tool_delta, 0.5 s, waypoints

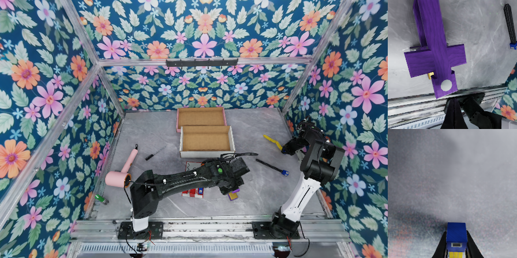R 528 893 515, -14 97 20, -81 1 -59, 21. L 173 774 267, 43 89 13, 85 -45 26, 0. Camera 910, -1 79 61, 100 2 0

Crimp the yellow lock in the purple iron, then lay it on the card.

R485549428497500485479 L500500500
